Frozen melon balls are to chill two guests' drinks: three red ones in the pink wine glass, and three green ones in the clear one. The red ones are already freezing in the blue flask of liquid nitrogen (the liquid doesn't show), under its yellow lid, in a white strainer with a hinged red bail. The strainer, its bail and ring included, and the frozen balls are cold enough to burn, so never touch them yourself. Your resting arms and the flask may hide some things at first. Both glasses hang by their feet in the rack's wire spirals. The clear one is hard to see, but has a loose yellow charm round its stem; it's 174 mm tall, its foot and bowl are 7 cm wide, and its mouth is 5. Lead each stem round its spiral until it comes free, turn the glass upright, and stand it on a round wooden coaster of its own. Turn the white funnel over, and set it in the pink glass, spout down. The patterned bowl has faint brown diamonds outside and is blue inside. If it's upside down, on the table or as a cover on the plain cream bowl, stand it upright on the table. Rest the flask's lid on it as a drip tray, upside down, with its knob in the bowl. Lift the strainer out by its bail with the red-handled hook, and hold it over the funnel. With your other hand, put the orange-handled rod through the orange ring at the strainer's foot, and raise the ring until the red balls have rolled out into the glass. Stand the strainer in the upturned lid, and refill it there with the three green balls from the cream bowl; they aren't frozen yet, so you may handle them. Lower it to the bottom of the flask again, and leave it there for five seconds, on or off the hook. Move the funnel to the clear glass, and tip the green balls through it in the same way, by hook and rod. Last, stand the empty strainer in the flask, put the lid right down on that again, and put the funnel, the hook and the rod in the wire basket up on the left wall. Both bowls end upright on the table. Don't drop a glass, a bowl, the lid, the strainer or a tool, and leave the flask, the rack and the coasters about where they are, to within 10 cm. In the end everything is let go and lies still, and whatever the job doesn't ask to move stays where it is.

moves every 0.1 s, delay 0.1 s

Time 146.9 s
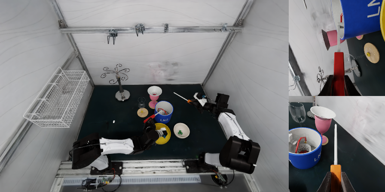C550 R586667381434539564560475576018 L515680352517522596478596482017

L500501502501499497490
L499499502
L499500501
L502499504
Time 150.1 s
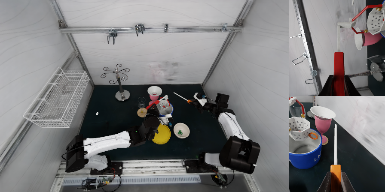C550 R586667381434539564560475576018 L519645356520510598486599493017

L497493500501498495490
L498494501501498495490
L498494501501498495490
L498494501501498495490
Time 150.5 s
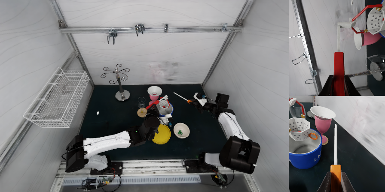C550 R586667381434539564560475576018 L519645356519510598486599492017

L498494500501499496490
L498494500501499496490
L498494500501499496490
L498494500501499496490
L498494500501499496490
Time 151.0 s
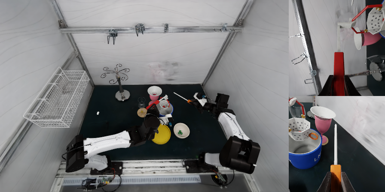C550 R586667381434539564560475576018 L519645356519510598488599492017

L498495500501499497490
L498496500
L498497500
L499498500
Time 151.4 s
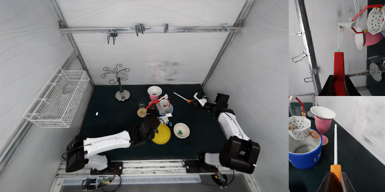C550 R586667381434539564560475576018 L518644356518509598490599493017

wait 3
L498496500
L497493501500499500490
L494485503500498500490
L492478505500496500490
L488465507501495499490
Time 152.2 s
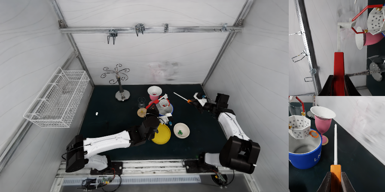C550 R586667381434539564560475576018 L518643357517509598490599493017

L485457508501493498490
L482455511501492499490
L480456514501492500490
L485470511500494502490
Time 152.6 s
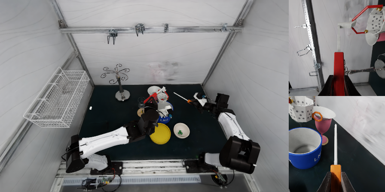C550 R586667381434539564560475576018 L513628361510505599496600495017

R493498510496499503490 L488479516500494503490
R486496520491497505490 L491486521499494505490
R477495530486496507490 L493493529499495505490
R471495534483496507490 L496500533499496505490
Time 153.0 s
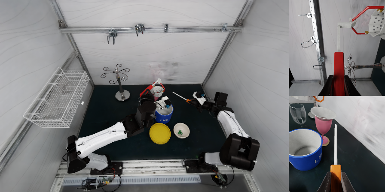C550 R583667386431541560558481579018 L507620367501504600499600496017

R475497526484498506490 L501505526499498505490
R478499521485500505490 L507510526499500504490
R482500516488501504490 L509509524
R482500516490501503490 L508507524
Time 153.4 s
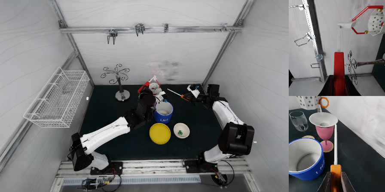C550 R576666393427544553555492583018 L505624374496505600495600494017

R488500511493501503490 L508503517
R489499510495501502490 L509504513501503500490
R490498510497501501490 L510505511501503501490
R488497511 L509508512
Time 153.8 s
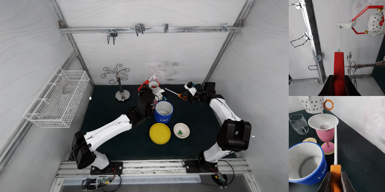C550 R571667396427546550556499583018 L505625379495505600497600495017

R488497511 L508510512
R492497511 L508511510499502503490
R493495512 L509511509499502503490
R492494512 L509511508499502503490
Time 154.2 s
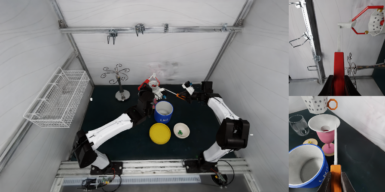C550 R569668397426547549555500583018 L505626382495504600497600496017

R491494512 L508510508499503503490
R491495511 L508510508499503503490
R494495510 L507509506499503503490
R497495509 L508509505499502503490
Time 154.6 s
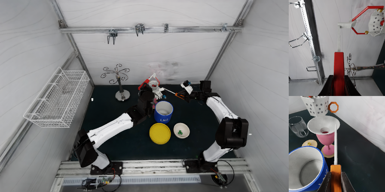C550 R567667398426547549555501583018 L505627383495504600498600496017

R498495508 L508509504499502503490
R498495507 L508508504499502503490
R498495507 L508508504498502503490
R498496506 L507507503498502503490
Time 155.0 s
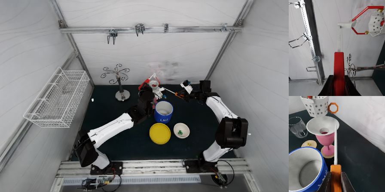C550 R567667399427547549556500583018 L506628383495504600497600496017

R498497504 L505505502499502502490
R499499501 L502501500
hold
hold
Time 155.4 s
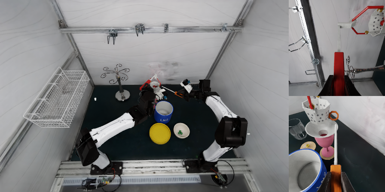C550 R566666400427546550556500583018 L507629384497505600495600495017

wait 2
R495500502
R490500504499500500490
R486500505
R485499506
R492499505
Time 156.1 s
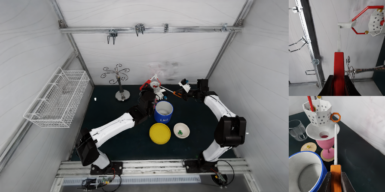C550 R562666401426547549555500583018 L507629384497505600495600495017

R497499504
R501499503
R501500502
hold
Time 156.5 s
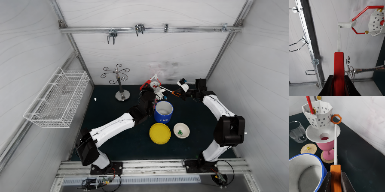C550 R561666402426547549556501583018 L507630384497505600495600495017

hold
R499500502
R497499503
R493499505
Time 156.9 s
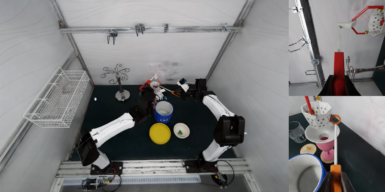C550 R561666402427547549556501583018 L507630384497505600495600495017

R490499506
R488499507
R488499508
R492499507
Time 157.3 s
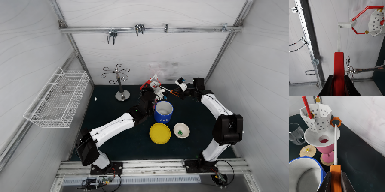C550 R557666404426547549556501583018 L507630384497505600495600495017

R493498506
R493499506
R492498506
R492499506
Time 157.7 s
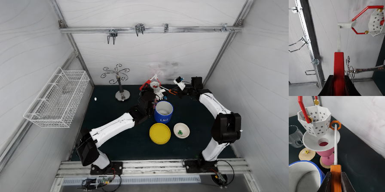C550 R555666406427547549556501583018 L507630384497505600495600495017

R493499505
R493499506
R494499505
R496499503
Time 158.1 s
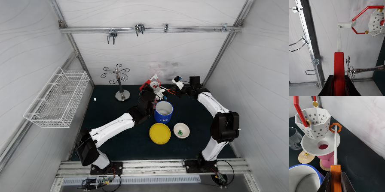C550 R552666408426547549556501583018 L507629384497505600495600495017

R498500501
hold
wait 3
R503495502
R506491504500501499490 L501501500
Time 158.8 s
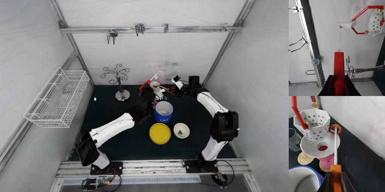C550 R552665408427547549556500583018 L507629384497505600495600495017

R508487506 L501502500
R509486506 L502503500
R509490504 L503503500
R510492503497500499490 L504503500
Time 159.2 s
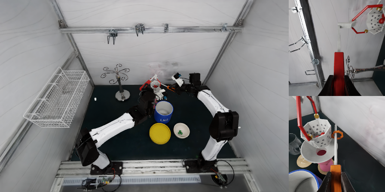C550 R552659411427546551556499583018 L507630384497505600495600495017

R509493501497500499490 L504504500
R508491500 L505505500
R506491498 L505505500
R505490497 L505505501
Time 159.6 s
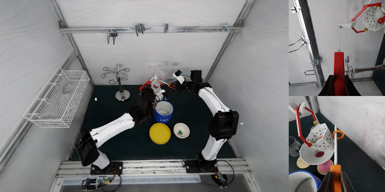C550 R553656412427546551557499582018 L507631384497505600494600495017

R503492495 L505506501
R501493494498498500490 L504508501
R499494492 L504509501
R499493492 L504509501
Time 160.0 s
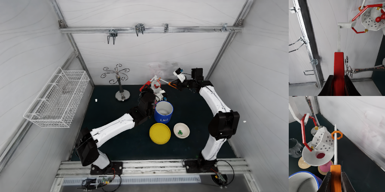C550 R554652412428547551557500582018 L507633384497505600494600495017

R498493491 L504508501
R498491490 L504507501
R497490489 L504506501
R496488488 L504505501
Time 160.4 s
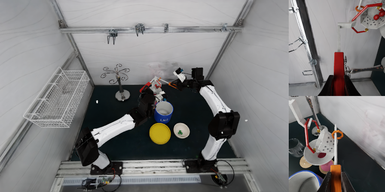C550 R554652411428548550557501582018 L507634384497505600494600495017

R497487488 L504505501
R497485487 L504506501
R497484486 L504506501
R497482485 L504505501
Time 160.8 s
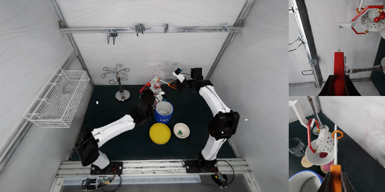C550 R552652410428549549557502582018 L507635384497505600495600495017

R496481484 L504504501
R497482483 L505503501
R497484484 L505504501
R498486484 L504504501
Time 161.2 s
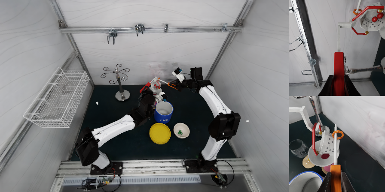C550 R551650408427548549557501582018 L507635384497504600496600496017

R499488486 L504505501
R500490488 L504506501
R501492488 L504506501
R501492489 L503504501
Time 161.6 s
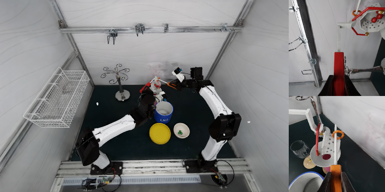C550 R550649408427548549557501582018 L508636384497504600496600496017

R501491489
R500491489
R500492490
R500495493
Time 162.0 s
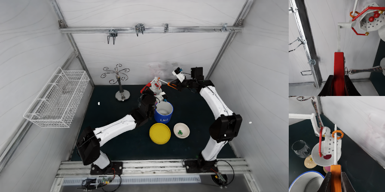C550 R551647406427548550557500582018 L508636384497505600495600495017

R500500497
R499503500
R499504500
R499503501
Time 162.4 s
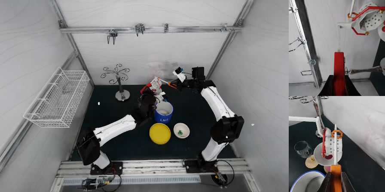C550 R551646405427547550557500582018 L508636384497505600495600495017

R499503501
R499503501
R499503501
R499502501
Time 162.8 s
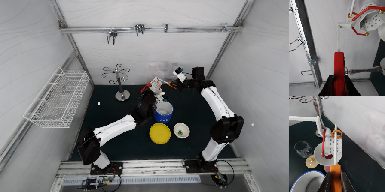C550 R551646405427547550557500582018 L508636384497505600495600495017

R499502501
R499502501
R499502501
R499502501
R499502501
R500502501
R500502501
R500502501
R500502501
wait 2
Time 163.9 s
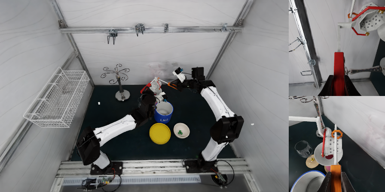C550 R551646405427547549556501583018 L508637384497505600495600495017

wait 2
R503502504 L499498500
R507504506 L499498499
R509506510 L500496499
R511506513 L500495499
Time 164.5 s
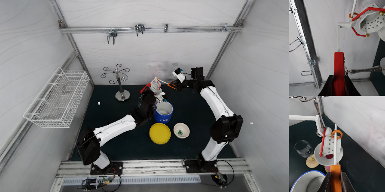C550 R550648405427548548556502583018 L508637384497505600495600495017

R512505515 L500492500
R513503516504500499490 L500491499
R511501514505500499490 L500490499
R510500513506500499490 L499490499
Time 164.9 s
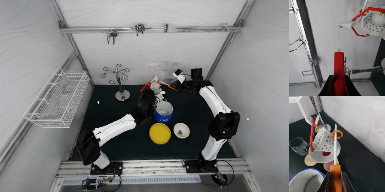C550 R553654409427550547556505582018 L508634384497505600495600495017

R507501509507499500490 L498491499
R505506507506499500490 L497491499
R502513503505499499490 L496493500
R499515500504499499490 L496493499
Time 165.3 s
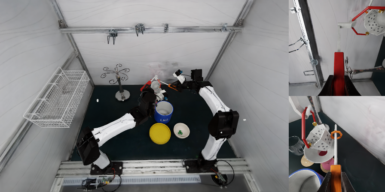C550 R554657411426548547556504583018 L508632384497505600495600495017

R498513498504500499490 L496492498
R499508496505500499490 L496492498
R497503495506500499490 L496491498
R496497495507501499490 L496490498
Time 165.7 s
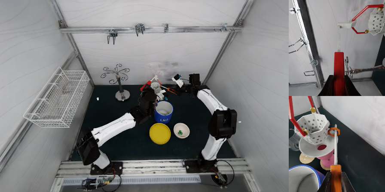C550 R553668409426550545555507583018 L508632384497506600494600494017

R498489496508501499490 L496490498
R502484498507502499490 L496489498502500498490
R505482501507502499490 L496488498502500497490
R505482501506503499490 L496489498502500498490
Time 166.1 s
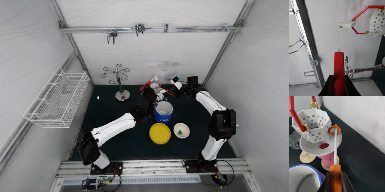C550 R551669409425549545554505584018 L508632384497506600493600493017

R505483500505503499490 L496490498502500498490
R505484499505503499490 L496492498
R511487495504501499490 L496493499
R517494493503500499490 L498496500
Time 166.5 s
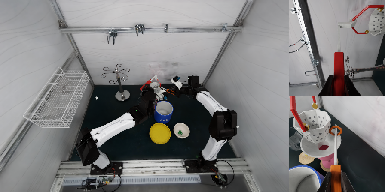C550 R552666408426547547555502584018 L508630384497506600494600494017

R521502489
R524508484498499499490
R522507481
R518504482
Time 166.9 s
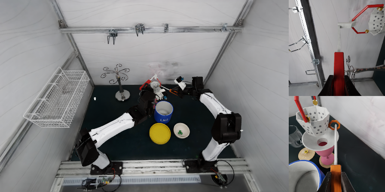C550 R558665405427547550556500583018 L507629384498505600495600495017

R516505484
R513506486498497500490
R510506487499497500490 L500502501
R506504489499497501490 L500503500
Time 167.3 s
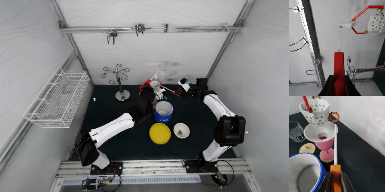C550 R564666402427548550557500582018 L507629384497504600495600496017

R505502491 L501503500
R505500492500498501490 L501503500
R507501493 L501503500
R508501492499499500490 L501503500
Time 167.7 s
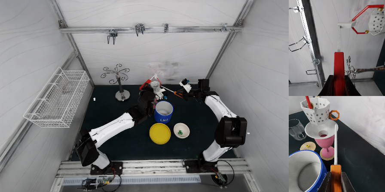C550 R565666400428547550557500582018 L507629384497504600495600496017

R505500494 L501503500
R503502494 L501503500
R500502495 L501503500
R500503495 L501503500
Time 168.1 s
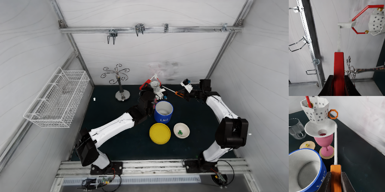C550 R567665400428547551557499582018 L507629384497504600495600496017

R500503496 L501503500
R500502496 L501503500
R500502496 L501503500
R500502497 L501503500
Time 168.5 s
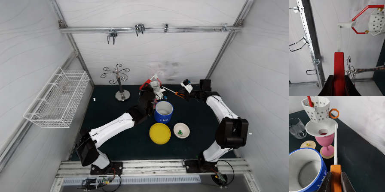C550 R567666399427548550556500583018 L507629384497504600495600496017

L501502500
L501503500
L501503501
L501503501
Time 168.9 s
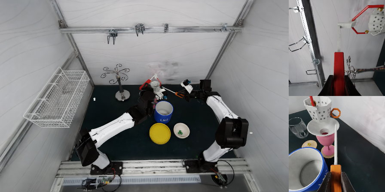C550 R567666399427548549556501583018 L507629384497504600495600496018

L501502501
L501502500
hold
hold
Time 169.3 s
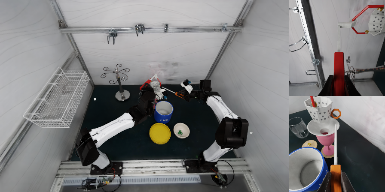C550 R567666398427548549556501583018 L507629384497504600495600495018

hold
R513504497 L500499497500501500490
R525509494 L501497493500502500490
R528529496 L499493485500505500490
R523546500500498499490 L497489478500507500490
R506560507500496498490 L494485465500510500490
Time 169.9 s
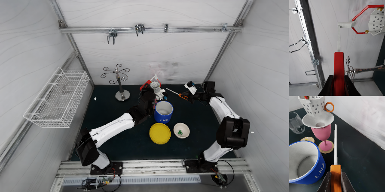C550 R576673397429549550559502581018 L507630382499506600493600494018

R495568517501495498490 L491479457501512499490
R490573523501495498490 L490484451501514499490
R487572525502496497490 L490492449500515499490
R488559524503496497490 L492507449500516501490
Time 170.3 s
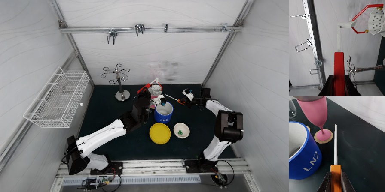C550 R576692400427551546556505583018 L505626370509505599494600496018

R491549522504498496490 L494516450499516502490
R495530517504499497490 L494524452499515502490
R498517512503500497490 L494525453499515501490
R498510507502500497490 L493526454500514500490
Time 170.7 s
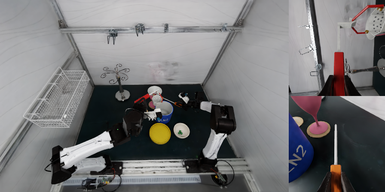C550 R573705404426550545553503585018 L502633353527507596491600496018

R498509505 L493526455500514499490
R498510504 L493526456500513499490
R498510504 L493526457500513499490
R498510503 L492526460499511500490
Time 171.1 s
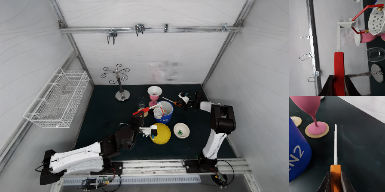C550 R573705405427551546553501585018 L502643337543507590490599497018

R499507503 L491526463499510500490
R500502503 L491523470499507500490
R501498503 L491521475499505500490
R500497503 L492514484
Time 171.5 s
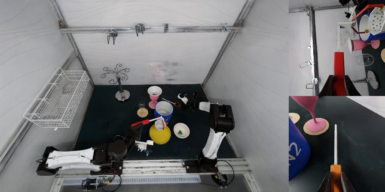C550 R573708405428552545553501585018 L500650325555508583488599499018

R500497502 L492509490499500499490
L493504497
L494504500
L495503501
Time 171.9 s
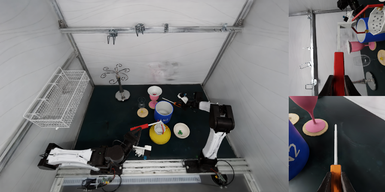C550 R573707406428552545553500585018 L499652323556507583489599499018

L496502500
L497501500
L497501500
L498501500
